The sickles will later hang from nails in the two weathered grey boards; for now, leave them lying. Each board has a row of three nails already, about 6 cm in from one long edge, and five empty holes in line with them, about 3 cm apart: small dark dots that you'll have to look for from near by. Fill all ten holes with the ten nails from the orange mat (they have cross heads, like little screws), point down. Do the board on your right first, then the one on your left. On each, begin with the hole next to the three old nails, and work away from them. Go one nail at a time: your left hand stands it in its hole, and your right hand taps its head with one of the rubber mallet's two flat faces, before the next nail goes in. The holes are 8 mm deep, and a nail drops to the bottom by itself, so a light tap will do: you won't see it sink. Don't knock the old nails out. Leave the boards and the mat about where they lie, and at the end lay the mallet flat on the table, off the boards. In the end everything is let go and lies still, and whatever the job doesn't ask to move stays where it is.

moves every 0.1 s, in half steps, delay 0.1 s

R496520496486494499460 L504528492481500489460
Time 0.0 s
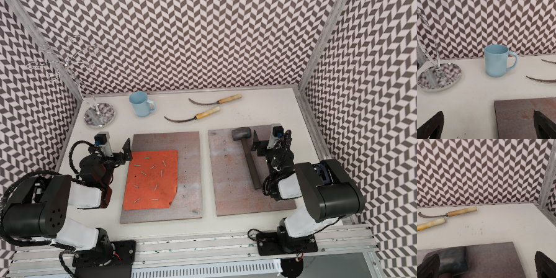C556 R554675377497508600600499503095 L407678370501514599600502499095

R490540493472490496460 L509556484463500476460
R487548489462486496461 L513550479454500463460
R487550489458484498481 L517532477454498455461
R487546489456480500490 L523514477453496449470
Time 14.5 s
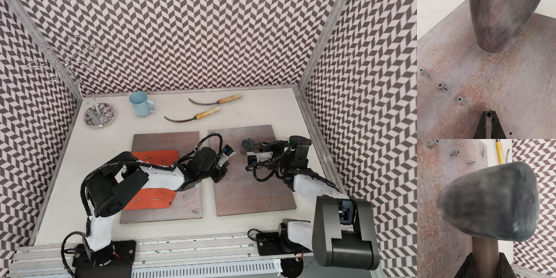C556 R547685367459550576497416553024 L516701354566557549557504418005

L498512500498500506496
L498514502498500506496
L498512502
L498512502
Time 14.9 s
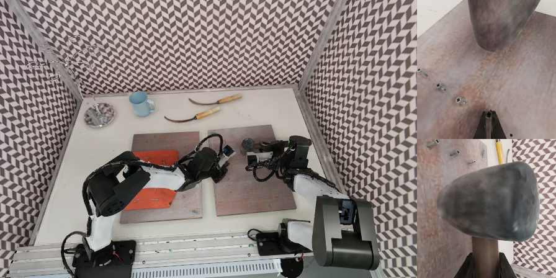C556 R547685367459550576497416553024 L516702354566558549557504418005

L500510502
L500508502
L500506502
L500504502
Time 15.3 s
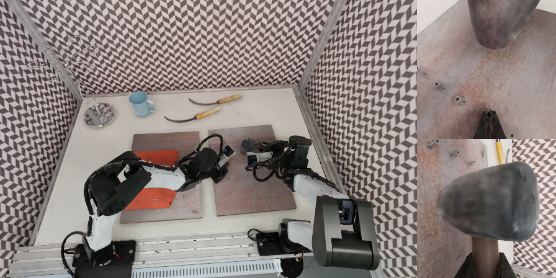C556 R547685367459550576497416553024 L516702354565558549557504418005

L500504502
L498506502
L498504502
L498504500
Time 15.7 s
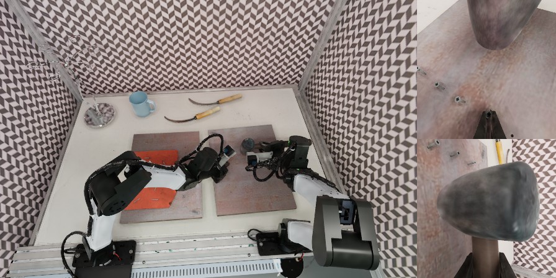C556 R547685367459550576497416553024 L516702355565558548557504418005

L498504500
L498504500
L498504500
L498504500
L498504500
L498504500
L498504500500500502514
L498504500500500502512
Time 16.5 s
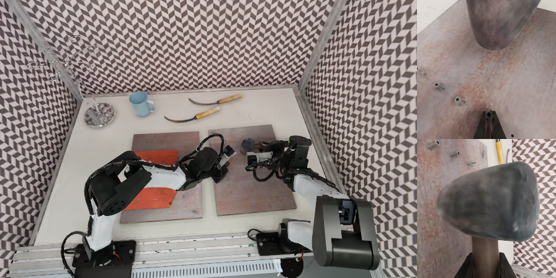C556 R547685367459550576497416553024 L517703355565559548557504418006

L498504500500500502509
L498494500
L500488502
L500490502
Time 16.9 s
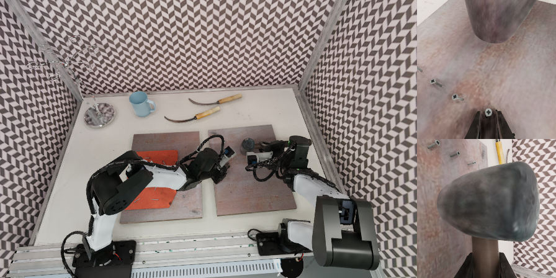C556 R547685367459550576497416553024 L516705354564560548557505418016

L500490502
L500490502
L488468495
L479448489
L440432491503498518500
L410426497506498536500
R480502495498494502490 L377442507503498556500
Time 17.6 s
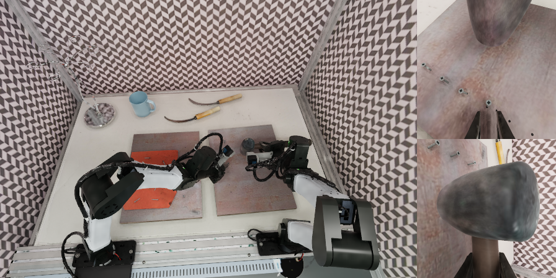C556 R547685367459550576497416553024 L512695353562562548555509417016

R459502490496488502490 L353470514500498574500
R427502478494480500490 L339494515491502586500
R405502471490474499490 L329504511487506593500
R414504469488478499490 L321510504479514595500
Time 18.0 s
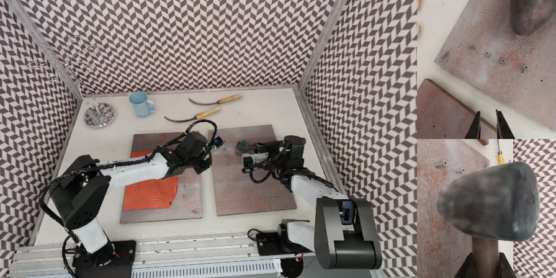C556 R537685364451550571491416553024 L491689358537579549550528418016

R431506472488484497490 L316512500473518595500
R467530484482494495490 L316514496463524590500
R488552491476500495490 L318520492457526590500
R504572494470502492490 L320538488445530585500
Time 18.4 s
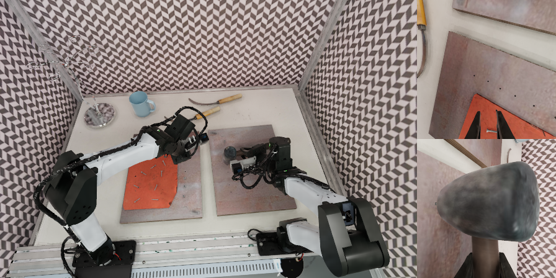C556 R528687360445555564486419557024 L466687364505592539531536412016

R507586490464502492490 L321550482437534583500
R504562492474502495490 L333550479434534572500
R504542492482502493490 L347540479435534560500
R507494490500502496490 L385528476443530545500
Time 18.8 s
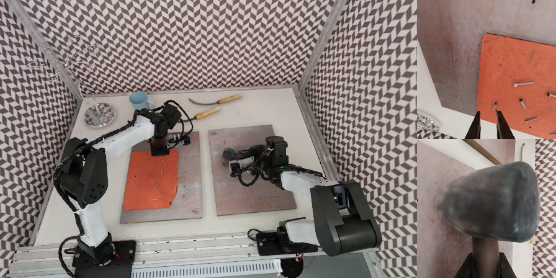C556 R528693361446560559487424564024 L442694367475596516510519402016

R506446496518502499490 L413520475452524533500
R532442496520510499490 L448510471467518522500
R554454495518518499490 L469506472475512515500
R587500487502530496490 L483504475483506511500
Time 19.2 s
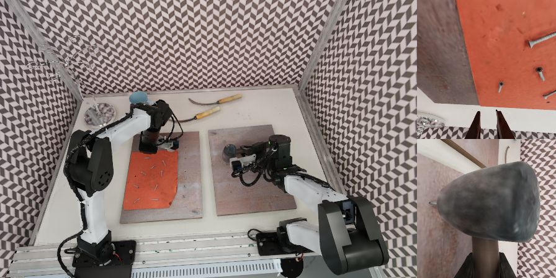C556 R531681362447550569490416553024 L432695366466594505499505400016

R605532478490538495490 L487504477486502507500
R590538475486534497490 L489506479488500507500
R569532478488528497490 L489506479488500507500
R535526484490514499490 L493506484490500505500
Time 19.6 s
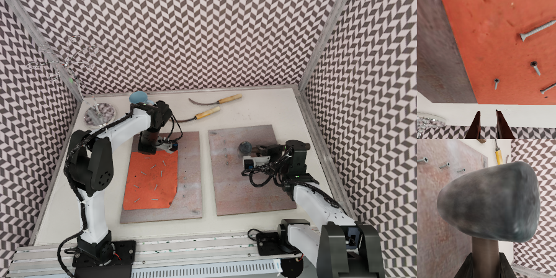C556 R546682360462550578499416554024 L431695365464593502498502400016

R519524487490508499490 L495504488494500504500
R509524490490504499490 L496500494
R505522490490502499490
R505522490492502500490
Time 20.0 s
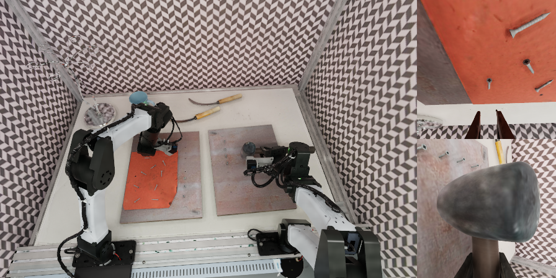C556 R547683360463551578500416555024 L430696364462593499498499400016

R504520492492502500490
R504518492494502500490
R504514494494502500490
R504510498
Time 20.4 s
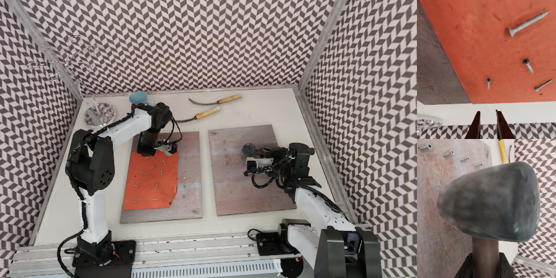C556 R548684359464553577501418557024 L430696364462593499498499400016

R502506500
hold
hold
hold
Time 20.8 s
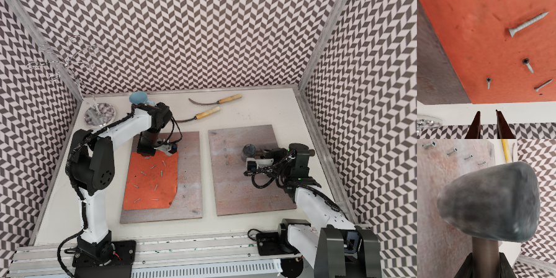C556 R548685359464554576501419558024 L430696364462593500498499400016

hold
L506514500
L512528499
L516542499
L522552497500502500500
L520548499
L516540501
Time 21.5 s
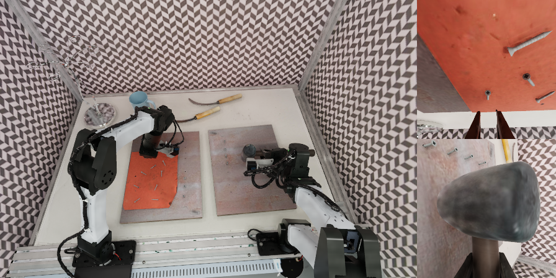C556 R548685359464554576501419558024 L432701363462593500496498400016

L510528503
L506524502
L504520498
L502518498
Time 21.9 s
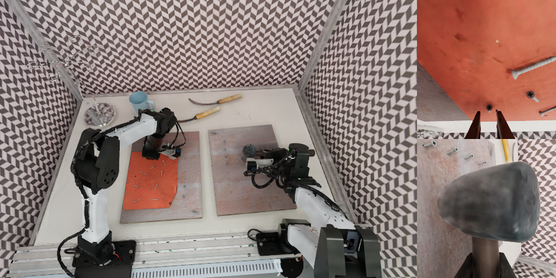C556 R548685359464554576501419558024 L433703364463593501496500400016

L502516496
L502514496
L502514496
L502514496
L502512496
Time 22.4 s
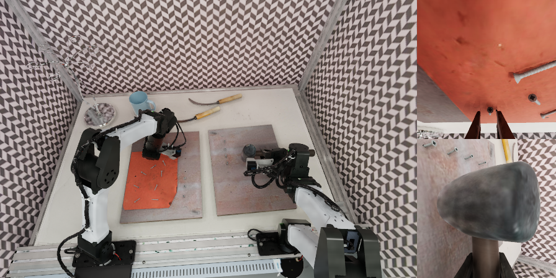C556 R548685359464554576501419558024 L433704364462593501497500400016

L502508496
L502504498
L502504498
L502504498
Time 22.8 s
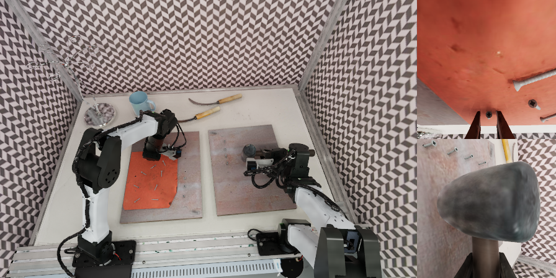C556 R548685359464554576501419558024 L433704363462592501497499400016

hold
hold
hold
L500502500498500500484
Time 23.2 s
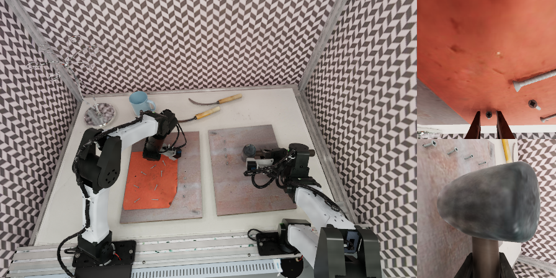C556 R548685359464554576501419558024 L433704363462592501497500400016

L500502500498500500484
hold
hold
L510476509506492494500
L519452515513484489496
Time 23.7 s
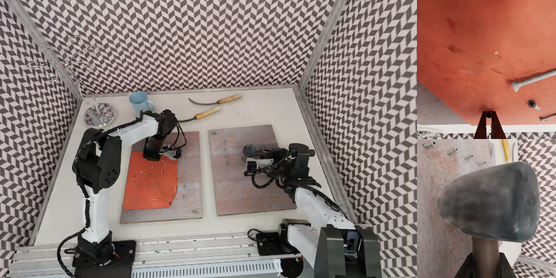C556 R548685359464554576501419558024 L433704363461592500497499400005

L559430515534474474496
L594410511550468461496
L626402501563466445496
L644396502570464432496
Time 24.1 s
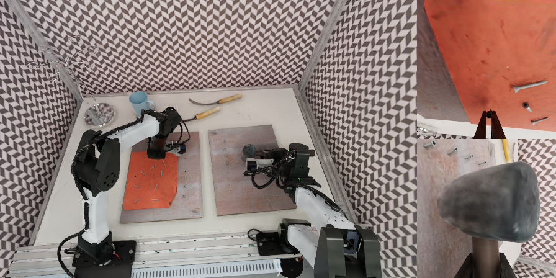C556 R548685359464554576501419558024 L444699363472595511509514401005

L648406506568460422496
L650418510563458413496
L654424513555462405496
L660420513552464399496
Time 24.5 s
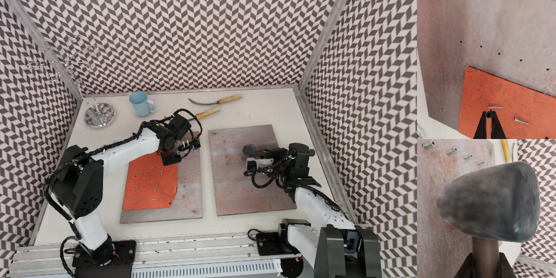C556 R548685359464554576501418558024 L464693358500594534532532411005

L663412515544470390496
L665404515540474386496
L660410513532480386496
L654414507526484387496
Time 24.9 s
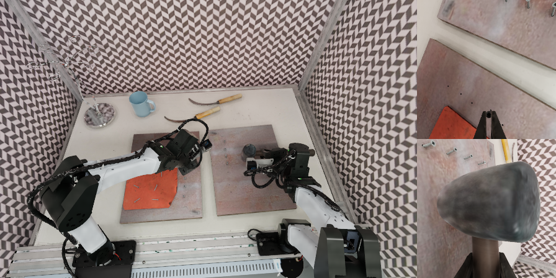C556 R548685359464554576501418558024 L485693354533582547555524420005

L640436496519494403496
L629460489515500419496
L611488480511508443496
L596504471510512463496
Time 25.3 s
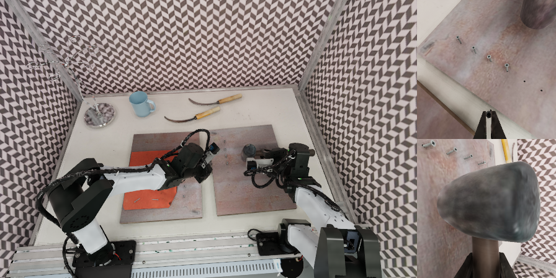C556 R548685359464554576501418558024 L502697349557567548561506421005

L578492474510510472496
L565480482511508477496
L540482492507506484496
L522482501507502488496
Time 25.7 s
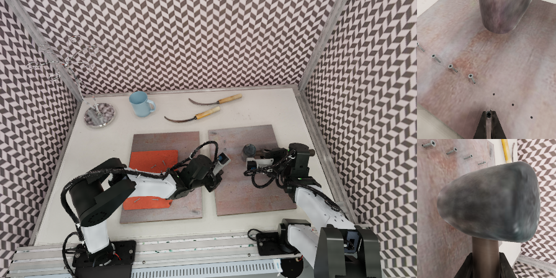C556 R548685359464554576501418558024 L511700344565561546556503417005

L512482505504500492496
L510482503504500494496
L508482502502500494496
L508482502502500494496
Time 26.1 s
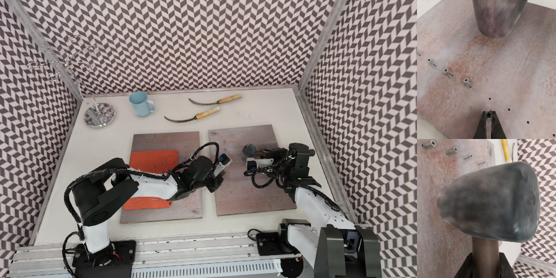C556 R548685359464554576501418558024 L512700344565560546556502417005

L508482502502500494496
L508482502504500494496
L508484502
L508484504
L506484506
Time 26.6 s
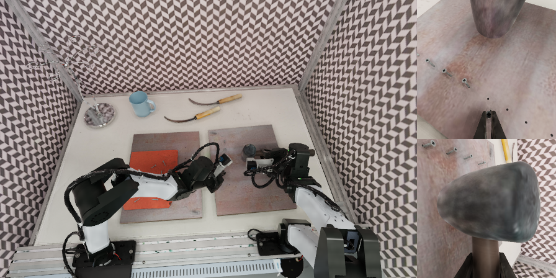C556 R548685359464554576501418558024 L512700344566560546556502417005

L504486506
L502488506
L502490504
L500492504
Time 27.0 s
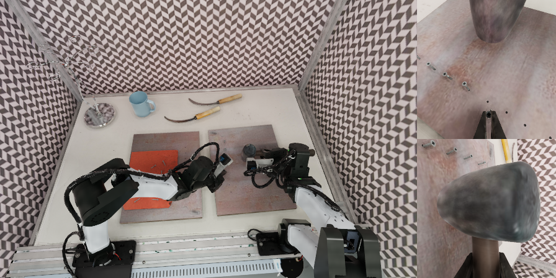C556 R548685359464554576501418558024 L513699344567558547556502417005

L500494504
L498496502
L498496502
L498496502
L498496502
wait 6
L508500504504504504496
L514502509510508507496
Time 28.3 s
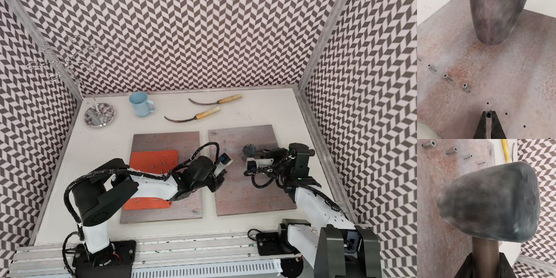C556 R548685359464554576501418558024 L513699344567558547556502417005

L519506513510508507496
L523510515506506504496
L519516513502504504496
L514526507500502506496
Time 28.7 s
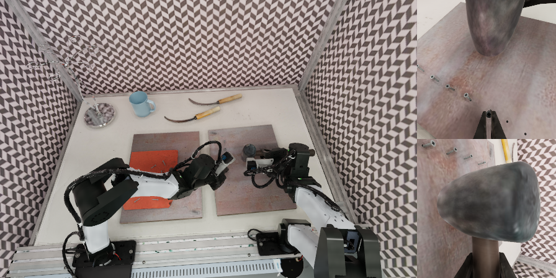C556 R548685359464554576501418558024 L515696346568555548554506416005

L508528502498502508496
L506526502498502506496
L506526504498502506496
L504528502498502506496
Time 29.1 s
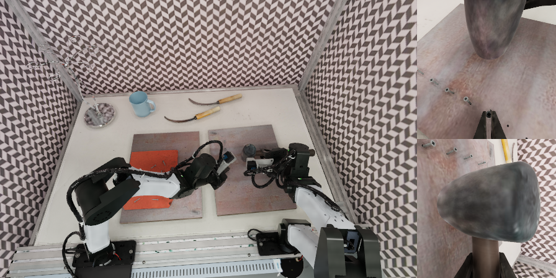C556 R548685359464554576501418558024 L516697346568556548554507416005

L504524500498502506496
L500514498
hold
hold
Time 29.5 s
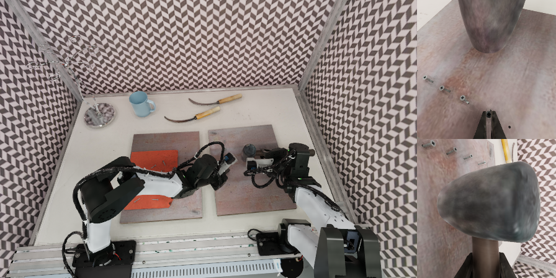C556 R548685359464554576501418558024 L516700346567558547553507415005

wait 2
L502504500
L502506500
L502508500
L500510498498500502496
L502508500
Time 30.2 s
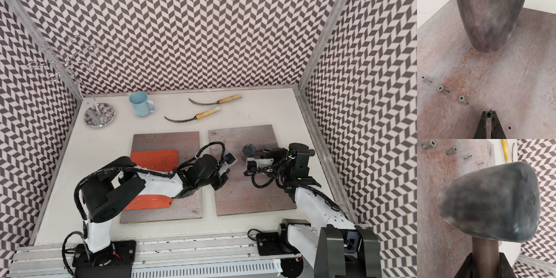C556 R548685359464554576501418558024 L516700346567558547553507415005

L502508500
L500510500
L498512498
L498512498
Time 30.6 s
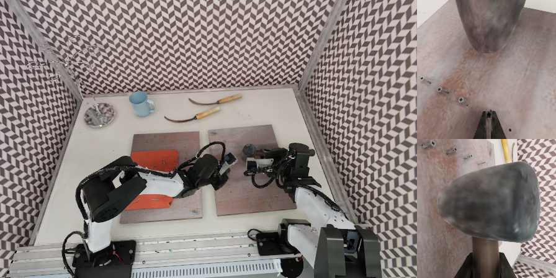C556 R548685359464554576501418558024 L517701347567558546553507415005

L500512500
L500512500498498502496
L500512502
L500506502
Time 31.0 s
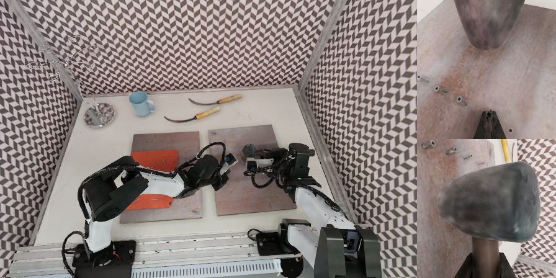C556 R548685359464554576501418558024 L517702347566559546552507415005

L500504502
hold
L500504502
L498504502
L500504502
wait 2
L498504502
L498504500
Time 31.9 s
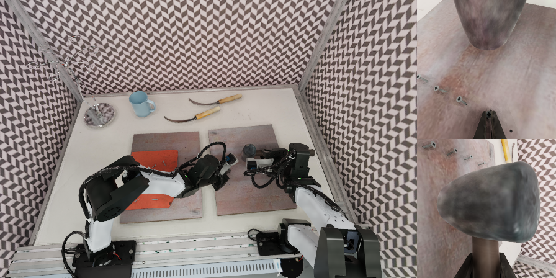C556 R548685359464554576501418558024 L517702347566559546553507415005

L498504500
hold
L498504500
L498504498500500500514
L498502498500500502512
L498502498500500502509
L498492500
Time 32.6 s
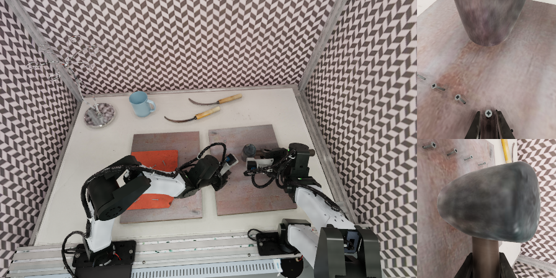C556 R548685359464554576501418558024 L517704347565560546553507415016

L500490500
L500490500
L500490500
L500490500
L488468495
L479448489
L449434489495496512500
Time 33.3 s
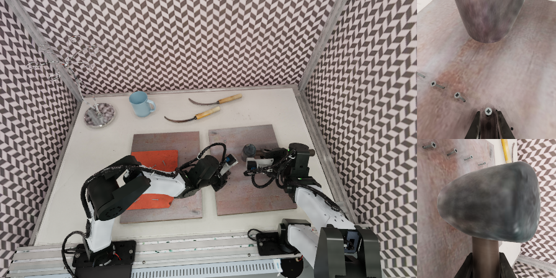C556 R548685359464554576501418558024 L516703346565561546553507415016

L426432494493492526500
R478500495500492500490 L404452501486490541500
R459502490500484500490 L385476508479486555500
R427502480500474500490 L373494511472486563500
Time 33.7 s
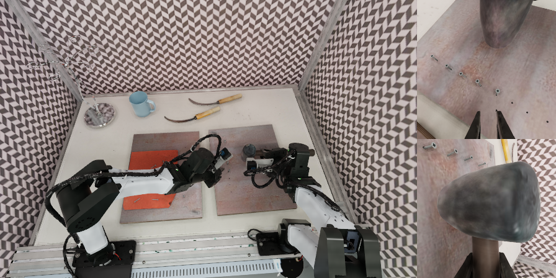C556 R546685358462554575499418558024 L506690347556569546556510418016

R407502473498466498490 L364504504468486568500
R413502471498468498490 L350510498462490572500
R429502474498474498490 L340512493456490574500
R465530482488488495490 L326516490448492575500
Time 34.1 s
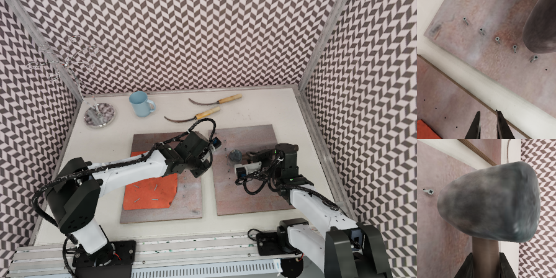C556 R531685354448553567488418556024 L488687351529588539560515421016

R487556487478496493490 L318526488440494579500
R505578488470502492490 L313546480430496578500
R509582484468502490490 L309554471422498578500
R507552488478502493490 L322550466420500568500
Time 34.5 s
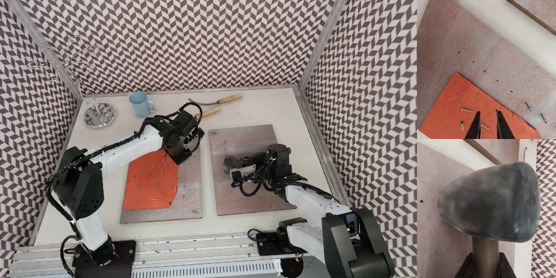C556 R529693353447561559486425565024 L463690356497599515561514422016

R509540484484502493490 L338542465423504558500
R511494485502502496490 L374528463436506542500
R508448492522502499490 L402518459444506531500
R536442494524514499490 L442504461461508520500
